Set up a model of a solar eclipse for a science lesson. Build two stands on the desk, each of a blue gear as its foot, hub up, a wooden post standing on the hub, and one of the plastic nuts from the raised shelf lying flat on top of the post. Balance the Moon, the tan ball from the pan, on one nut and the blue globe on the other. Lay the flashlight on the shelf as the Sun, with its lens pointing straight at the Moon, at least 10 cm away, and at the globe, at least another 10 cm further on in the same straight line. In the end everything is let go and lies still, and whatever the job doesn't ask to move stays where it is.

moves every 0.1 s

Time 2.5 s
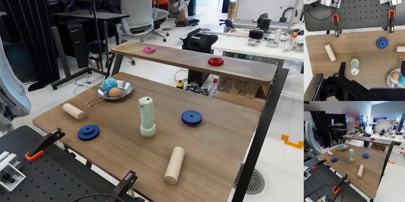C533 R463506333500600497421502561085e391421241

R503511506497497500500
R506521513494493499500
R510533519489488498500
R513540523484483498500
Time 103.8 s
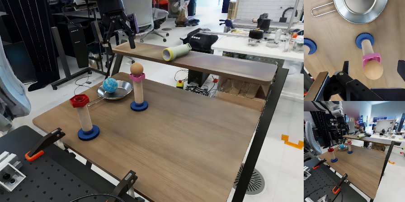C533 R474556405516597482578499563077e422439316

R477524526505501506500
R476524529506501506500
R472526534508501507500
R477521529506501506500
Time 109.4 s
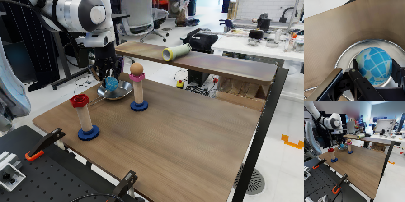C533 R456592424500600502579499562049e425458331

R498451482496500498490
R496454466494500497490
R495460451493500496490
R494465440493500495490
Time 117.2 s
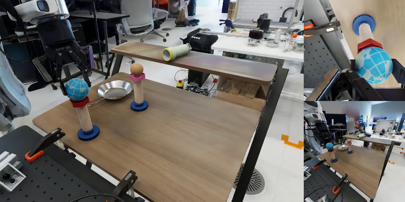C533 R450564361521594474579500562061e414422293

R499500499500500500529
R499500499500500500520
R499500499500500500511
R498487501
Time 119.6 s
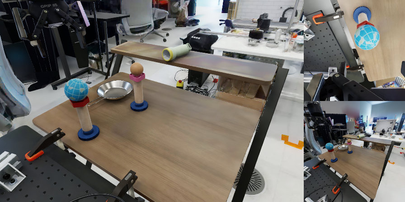C533 R448541362521594473579500562086e413418278

hold
hold
hold
hold
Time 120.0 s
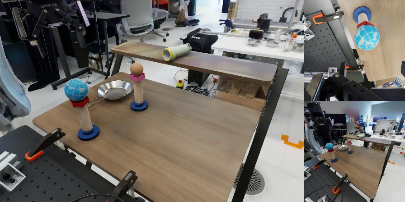C533 R448540362521594473579500562086e413418278

hold
hold
hold
hold
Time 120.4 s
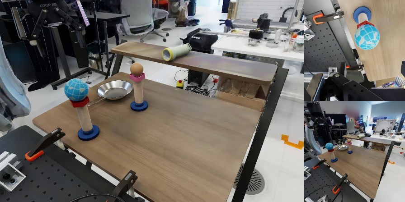C533 R448540362521594473579500562086e413418278

hold
hold
hold
hold
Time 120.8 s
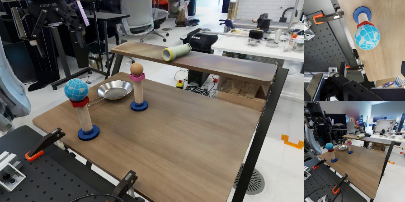C533 R448540362521594473579500562086e413418278

done
